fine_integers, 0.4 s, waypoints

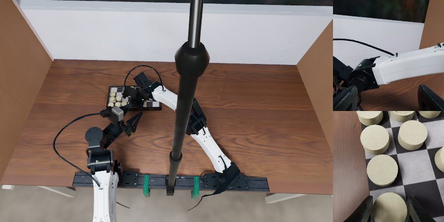R 407 232 60, 9 66 -75, 99 -14 -1, 29. L 203 157 322, 77 -63 9, -64 -77 10, 58. Camera -196 21 996, 51 1 -86, 3 -100 1
40680,23243,5982,-19369,-16803,-7268,2921,20335,15661,32182,17290,-5190,18297,5795

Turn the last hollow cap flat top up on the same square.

40675,23373,6274,-19276,-16738,-7298,2444,20337,15669,32183,17291,-5190,18298,5778
